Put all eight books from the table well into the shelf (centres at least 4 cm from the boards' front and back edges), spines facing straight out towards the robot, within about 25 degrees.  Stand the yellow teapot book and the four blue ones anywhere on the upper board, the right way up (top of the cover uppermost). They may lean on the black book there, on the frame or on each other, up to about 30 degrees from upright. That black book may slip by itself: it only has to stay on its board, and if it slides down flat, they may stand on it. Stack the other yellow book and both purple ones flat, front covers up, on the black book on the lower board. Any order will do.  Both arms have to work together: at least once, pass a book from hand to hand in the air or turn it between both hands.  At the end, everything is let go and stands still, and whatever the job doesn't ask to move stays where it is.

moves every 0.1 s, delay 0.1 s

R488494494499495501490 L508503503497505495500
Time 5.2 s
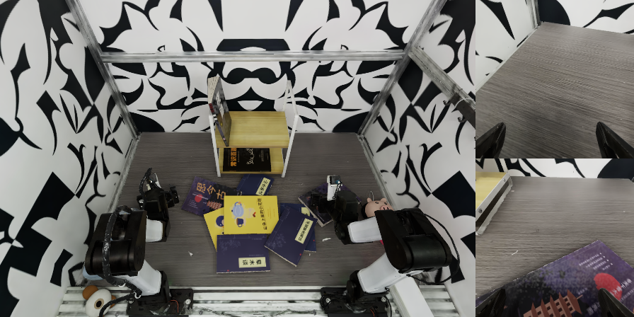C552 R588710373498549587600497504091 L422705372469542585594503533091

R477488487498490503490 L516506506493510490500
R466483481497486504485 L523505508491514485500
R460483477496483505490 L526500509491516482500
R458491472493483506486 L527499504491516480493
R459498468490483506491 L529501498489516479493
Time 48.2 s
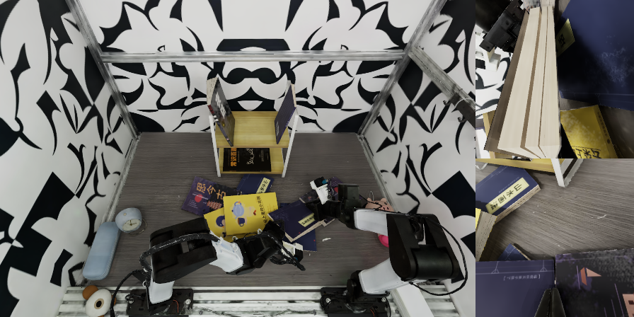C552 R569714361447567552582526550000 L541703338554539575473592472007

R506489504 L502477501500499495495
R512478508 L502470501501499495495
R517466513 L503462501501499495495
R520459517 L505457502501499494495
R512473509 L507459502502499492495
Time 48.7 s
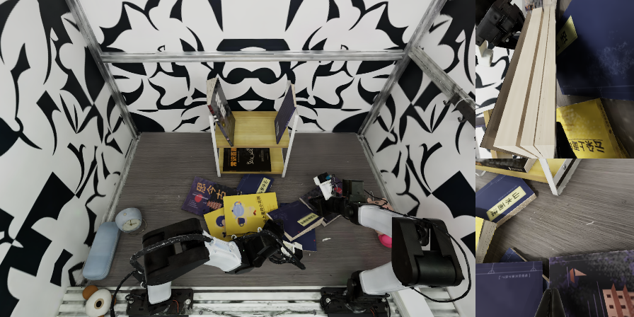C552 R574706365449567554584524548000 L539701337552542574469590470007

R504488500498497501500 L509462503503499490495
R498499494496497502500 L511465504503499489495
R498499497498497502500 L511465504503499488495
R498496501 L511465504504499488495
R498495503501498502500 L511465503504499488495
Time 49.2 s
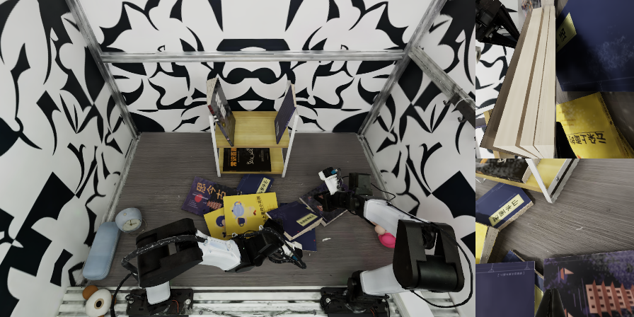C552 R576704364449569551584526548000 L539700337551544574467589469007

R498494503 L511466504504499488495
R499496503 L511468504504500488495
R500498502 L510473504503499489495
L507482502503500492495
L504490501502500495495
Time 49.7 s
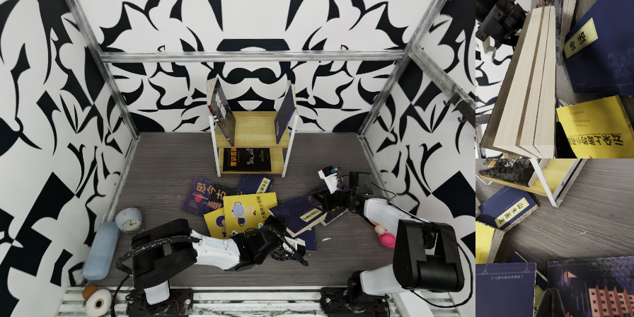C552 R575702365447568551582527550000 L541693338554538575475592471007

L502496501
R501502500
R501502500
L499502500
L498503500
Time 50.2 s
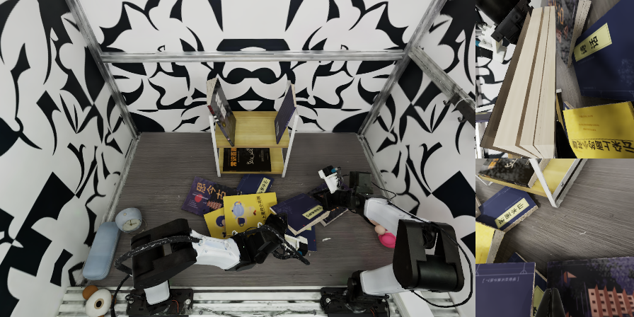C552 R575703365447568551582527550000 L542691338556535575478594472007

L498503499
L498503499
L498503499
L498503500
L498503500
R501485507503502502514 L495489499497500494495
R502469514505504505506 L493474498494500486495
R503454518507505507505 L489461496491501479495
R502444518508506509500 L489455496489501475495
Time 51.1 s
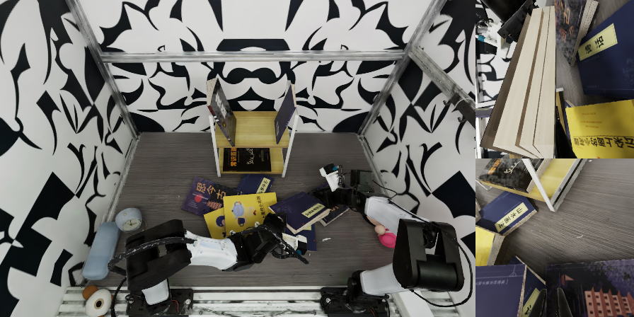C552 R576698369447565554583527548004 L540684338558531575488595470007

R500441513508506510505 L488459494488503475495
R499443509507506511500 L488467492487504476495
R497445505506505512505 L487471490486505477495
R496445504506505513500 L486471490485506477495
R492445501506505514505 L485470489485507476495
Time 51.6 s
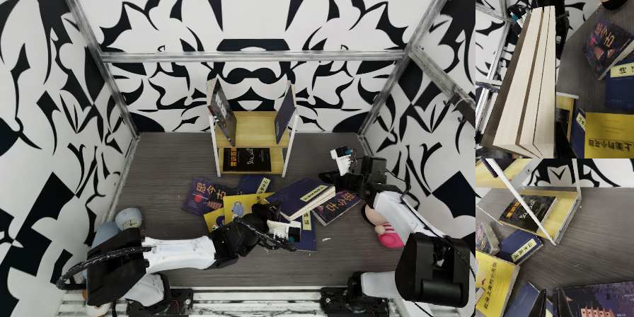C552 R577679374445553564583531546010 L534666337566519573518590461007

R490445500506504515500 L484470489486507476495
R485448497507503516506 L484473488486508476495
R481450496509503517505 L484474487485509477495
R473456492510501518507 L483475486485509477495
R467462489510500519505 L482474485485510477495
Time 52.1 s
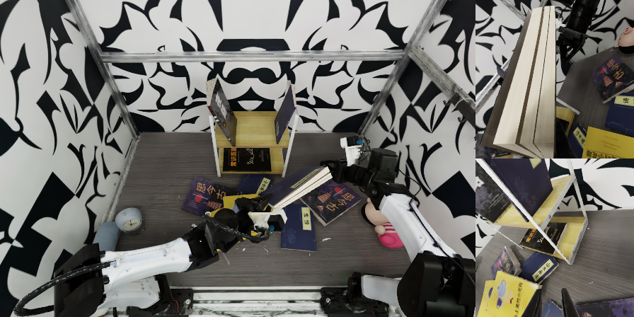C552 R573661374441539571580542544019 L525650334573504568544574449007

R463473484509498519507 L481477486485510477495
R463478483509498519505 L481480487485511478495
R463480481510498518507 L482483488485511479495
R465479479512498518505 L483484488484512479495
R478480487511500513500 L491493490487510486495
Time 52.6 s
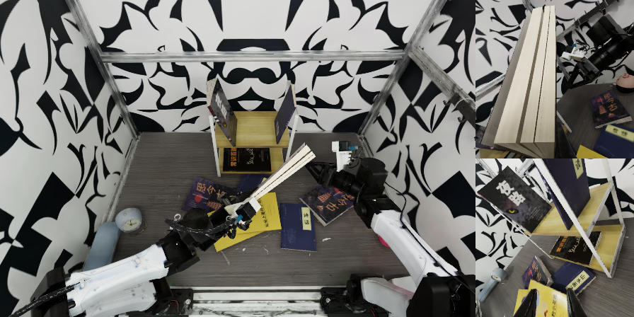C552 R557656366430520568566555551029 L514636331576487564561549437007

R480479485512501513500 L492494491487510487495
R479477481514501514500 L491495491486511486495
R482482482512500511500 L493499494488509490495
R483479478513500512507 L491495494488510488495
R484475477515500513507 L492494495486511486495
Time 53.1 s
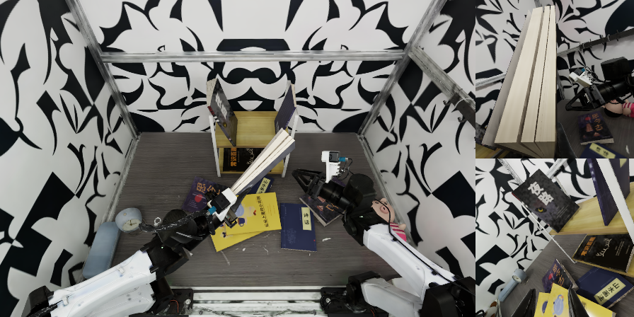C552 R546653358424504564554558561034 L507628328576477560565525428007

R487479479512501511500 L495499496488510490495
R488476476513500513500 L495497497487511489495
R490472474514501514500 L496496497485513487495
R487471465516499516506 L497494500483515485495
R489468463517499517506 L499491499482517484495
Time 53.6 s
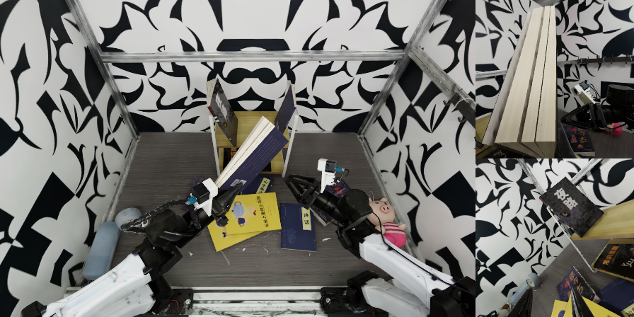C552 R537649347419487558542556571040 L502624329576472559561501421007

R495464464517501518505 L505490497483520485495
R500462464516501519500 L509488495484522486495
R505461463516502520500 L514486490486525487495
R508461463515502520500 L518485488487527489495
R511463464513502521506 L520486482490529491495
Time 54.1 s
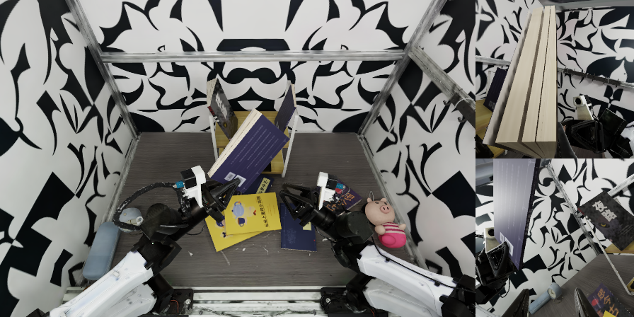C552 R531639331420464547527548583044 L503622329582469549542474413007

R514464465513503521506 L520486477492530493495
R515474477509504516500 L515489480496523496495
R517477480507504515500 L513487477498522497495
R518478482506504514500 L512488478499521497495
R516480479506503514500 L512491480499520498495
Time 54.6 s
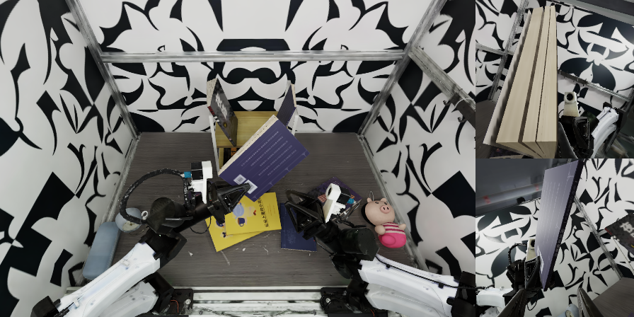C552 R532629320427445540517542589049 L508621324590468528515462409007

R514487486504504511500 L509494485500515499495
R514491490502504509505 L507495486501513500495
R514493492501504508505 L506495487501512501495
R513494492501503508500 L507497489501511501495
R513495492501503508500 L506498491500510501495
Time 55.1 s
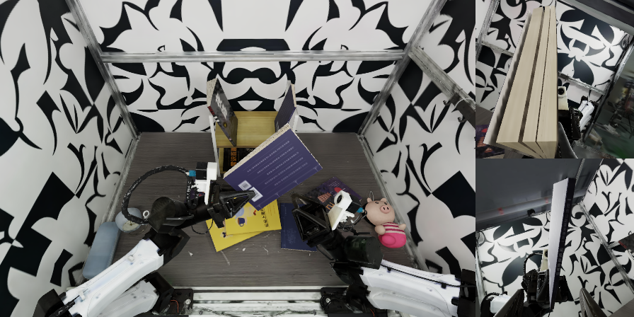C552 R535623314433435536512538592054 L511621319593467514500461408007

R512497494500502507500 L506497492500509501495
R511497494500502506500 L505497492500508501495
R510498494499502505500 L505498492501508501495
R509499494499502505500 L505498493501508501495
R509501497499502504500 L505498495501506501495
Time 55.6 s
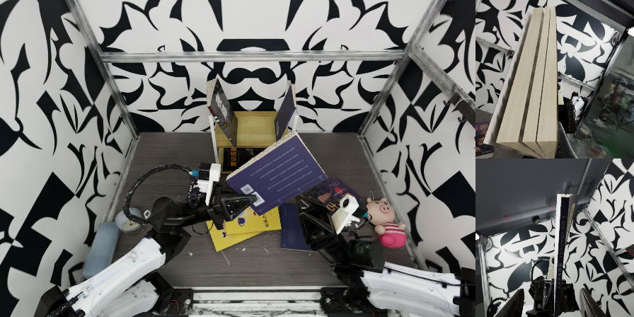C552 R537621311437431534509537592054 L512621316594467507493460409007

R507503500498503503500 L504498497500504502495
R506504502498503502500 L503498498501503501495
R505505502498503501500 L503498499
R505505502498502501500 L503498499
R505505502498502501500 L503498500
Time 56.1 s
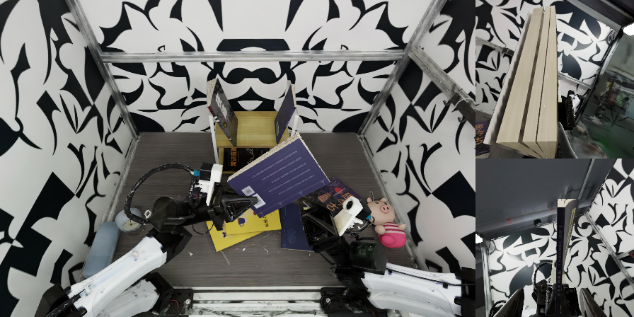C552 R538620311438429534509537593054 L512621315594467504490461409007

R503505502 L502499500
R503502500
R502500499 L501502501
hold
hold
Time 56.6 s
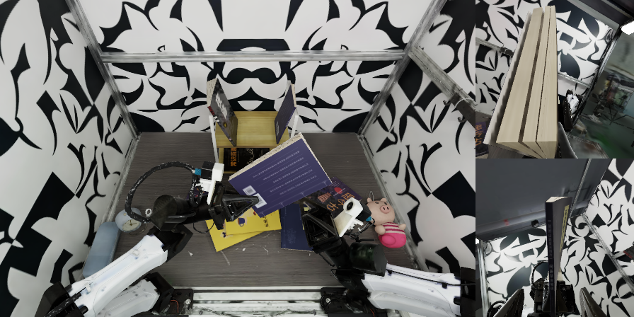C552 R539621311439429537510539592054 L513620315595468503489461409007

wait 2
R494491504500500501500
R488482509501501502500
R483470512501501503500
R479464514501501503500
R484469511
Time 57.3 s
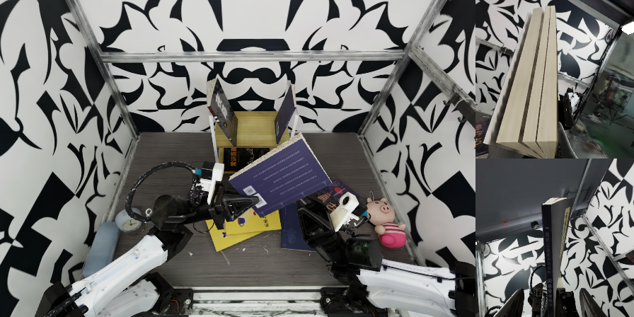C552 R533616315440429537511539592054 L513620315595468503489461409007

R488477508
R491488506
R493494504
R495496503500500499460
R497495502500500500460
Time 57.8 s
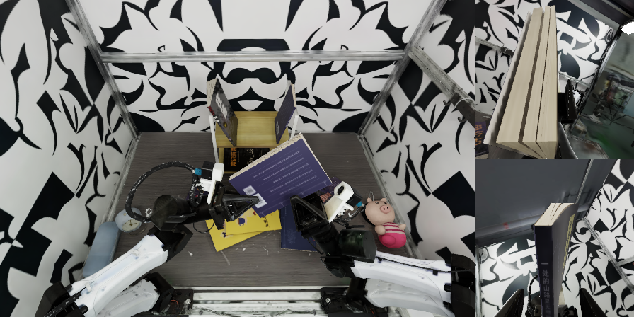C552 R531611316442428537511538592035 L513620315595468503489461409007

R497495502500500500466
R497495502500500500486
R498495502
R498496502500500500495
R498497501500500500495
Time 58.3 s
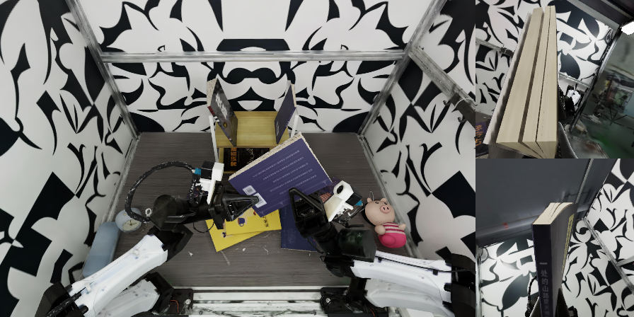C552 R531611317442428537510538592006 L513620315594467503489461408007

R499498501 L501503501
L501503501
L501504501
L501504501
L501504501
L501504501
L501504501
L501504501
L501504501
L501504501
L501504501
L501504501
L501504501
L501504501
L501504501
L501503501499500502529
L501503501499500502529
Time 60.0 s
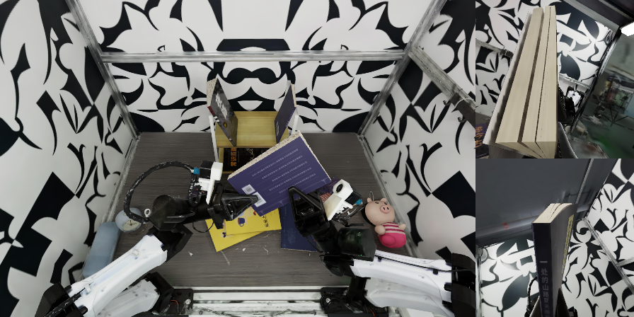C552 R530610317441428537510538592006 L512620316594467503490462408010

L501501500499501501521
R503497498 L499495497
R505496497 L497491495501501497500
R505496497 L497490495501501496500
R505496497 L491493495501501496500
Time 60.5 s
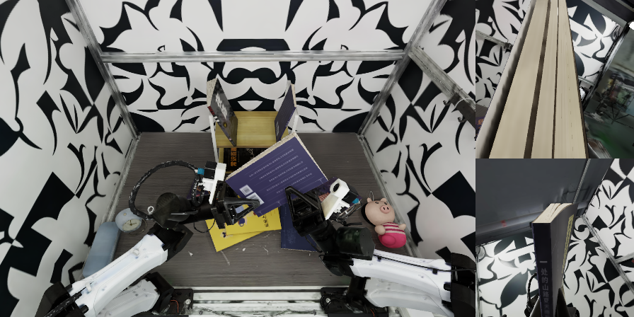C552 R529611317440429538511539591006 L513623317596471505492459409034

R504496498 L485495496501501497500
R503497498 L473503495
R502499499 L464509497
L459513494
L471509492501503499500
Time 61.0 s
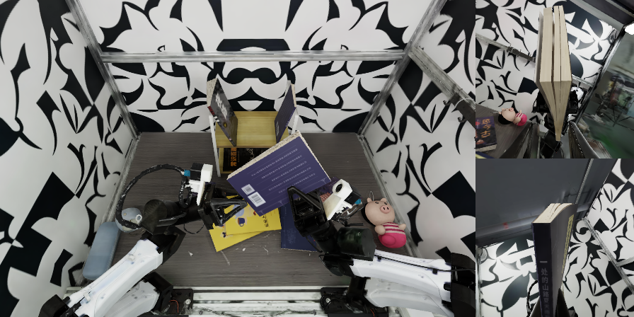C552 R530610317442428537510538592006 L503625318595469507494460409034

R500498512498506498495 L483515497496505503500
R499496525495511496495 L490523505491506506500
R498495529495513495495 L493527511488504508500
R499496535493516494495 L493533516485503509507
R498501538492518492495 L494537518483503510507
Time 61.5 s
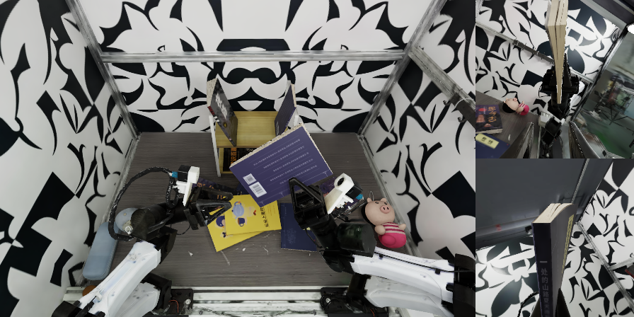C552 R531607322445429543518540590006 L497631320596474507494453412035

R496504536491516491495 L494533516486503509500
R497505539491517490495 L494534517485503509500
R497506541490518489495 L493536518484503510500
R498506537491516490495 L493533516486502509500
R499507538490518489495 L493536518485502510506
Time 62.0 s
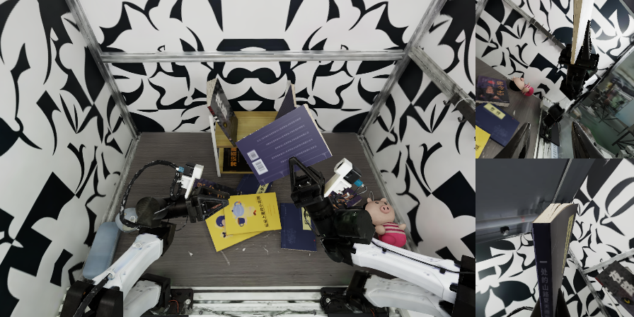C552 R533605334451436559537546581006 L494644328599487509498437423040

R501507541489519488495 L493538519485502511506
R500507534491516490495 L495529516488502508500
R501508536490517489495 L495526516489502508500
R502510539489518488495 L495527516488502508500
R502509546487520486495 L493528519488501509500
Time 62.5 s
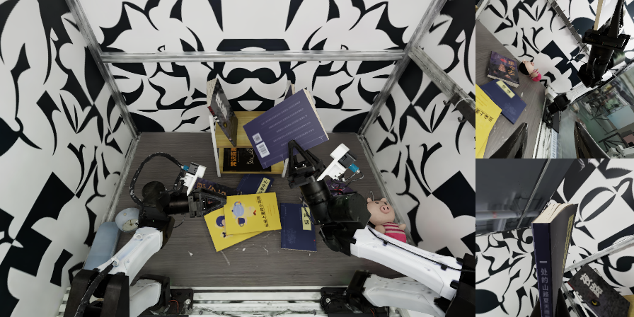C552 R534604348461448576558550564006 L492657335600500508506424435045

R503510548486521485495 L493531518487501509500
R498516547485520484495 L493535515486501509506
R494521548484520482495 L493536512485502509506
R488528547484518482495 L492537511485502509506
R485531545484516481495 L491535510486502509500
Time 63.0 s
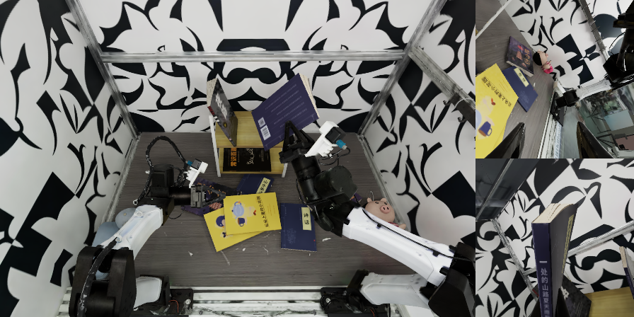C552 R533606365474466591578548540006 L490668344599513507515416448052

R488528535487513484495 L493529506488502508500
R489528532489512485495 L492530506488501508500
R489528531490511486495 L492531508487501509500
R488526531491511487495 L491530511487501509500
R490531532491512485495 L491533513485501510506
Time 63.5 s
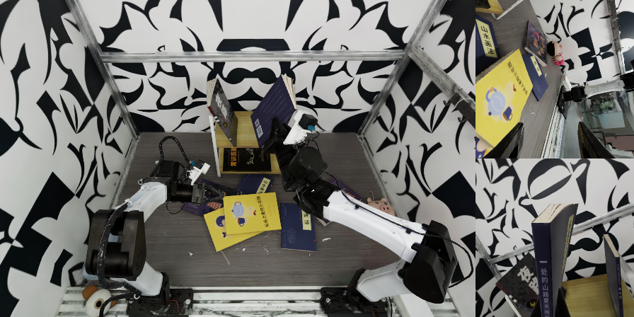C552 R526616378483484597590538522006 L488680350597524503523411461053

R494532530492512485495 L491532512485501510506
R497529527493511486495 L491531511485501509500
R500520519496508490495 L492521505488501507500
R503514515497508492495 L493517504489501506500
R506510512499507493495 L494514503490501505500
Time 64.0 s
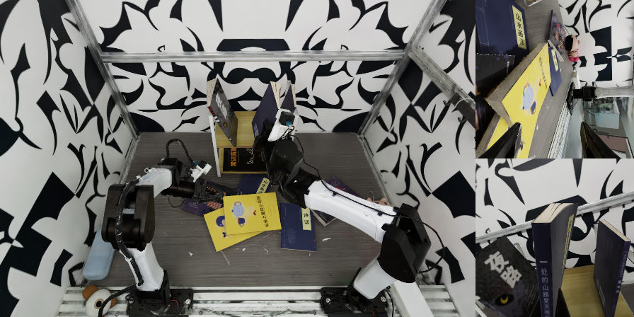C552 R524627387492494599596525510006 L485690356594534498532410472058

R506509513499507493495 L494515504490500505500
R506510512499506493495 L494515503490500504500
R504508511499506495495 L495512501490500504500
R503506509499505496495 L495510502491500503500
R503504508500505496495 L496509501492500503500
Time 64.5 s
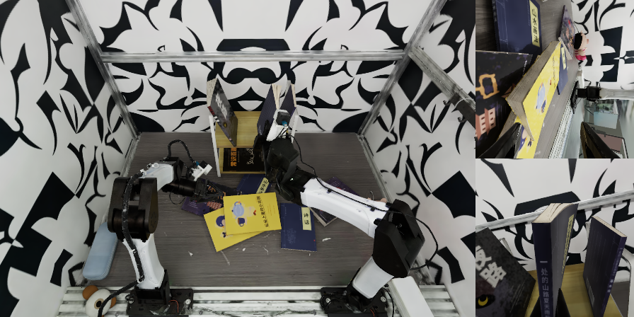C552 R525630390497496600598519503006 L484694359592538495536410477058

R504505509500504496495 L496510501492500502500
R504506509499504496495 L496510501491500502500
R502504508500503497495 L496507499492500502500
R501501505500503498495 L496504497493500501500
R500500504 L497502496494500501500
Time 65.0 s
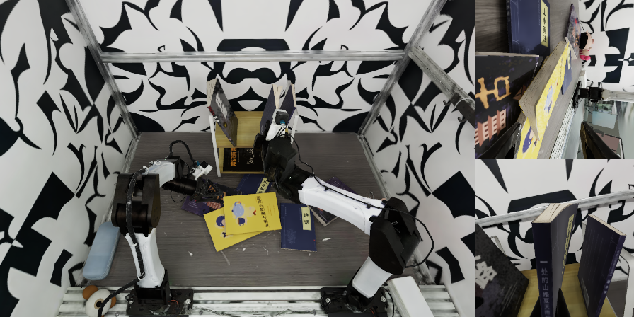C552 R527632392501497600599516500006 L484697361591541493539410481058

R500500504 L497501496495500500500
R499501503 L497501497495499500500
R499502503 L498501497495499500500
R500502502 L498501497495500500500
L499501498496500500500
